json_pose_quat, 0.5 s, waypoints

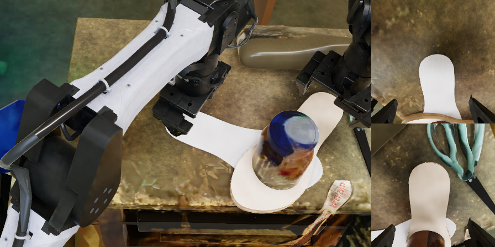R 428 -283 78, 10 -1 -99, -59 -81 -5, 92. L 414 -42 76, 8 1 -100, 86 -51 6, 92. Camera -1 4 723, 51 -5 -86, 0 -100 6
{"right": {"position": [0.428, -0.283, 0.078], "rotation": [0.011, -0.949, 0.310, -0.050], "gripper": 0.092}, "left": {"position": [0.414, -0.042, 0.076], "rotation": [0.013, 0.867, 0.497, 0.038], "gripper": 0.092}}

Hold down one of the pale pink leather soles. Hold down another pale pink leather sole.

{"right": {"position": [0.439, -0.281, 0.060], "rotation": [0.011, -0.940, 0.338, -0.046]}, "left": {"position": [0.420, -0.063, 0.053], "rotation": [0.026, 0.841, 0.540, 0.018]}}
